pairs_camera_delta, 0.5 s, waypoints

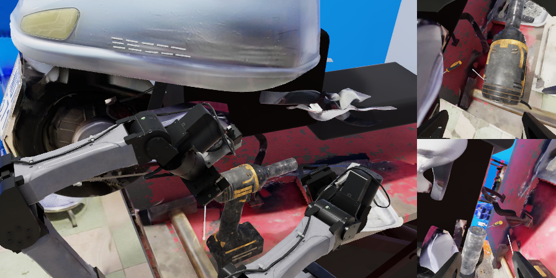R 228 91 1041, -27 -36 89, 35 83 44, 61. L -4 75 964, 32 25 91, 58 71 -40, 92. Camera 884, 0 -83 -56

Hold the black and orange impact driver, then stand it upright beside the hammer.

R: position x=-10 y=-7 z=-6 rotation rx=+2.4 ry=-5.5 rz=+4.3 grip=-1 | L: position x=+77 y=+10 z=+24 rotation rx=+3.3 ry=-1.0 rz=+14.1
